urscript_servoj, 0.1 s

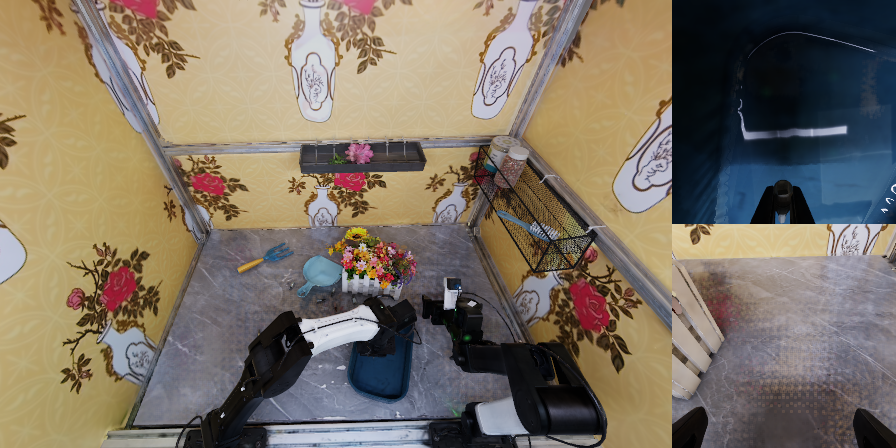R joints -1 84 14 43 -2 2, 350 -306 84, 90 1 -43, 0 -100 -3, 93. L joints -63 129 101 -59 -4 -58, 213 -85 39, 9 -2 -100, -8 -100 1, 10. Camera -104 13 892, 70 0 -71, -2 -100 -2
servoj([-0.0105, 1.4603, 0.2494, 0.7554, -0.0304, 0.0325]) # right
rq_move(0) # right
servoj([-1.1010, 2.2428, 1.7582, -1.0263, -0.0675, -1.0088]) # left
rq_move(229) # left

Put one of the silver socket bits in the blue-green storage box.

servoj([-1.1040, 2.2556, 1.7407, -0.9824, -0.0900, -0.9848]) # left
rq_move(255) # left
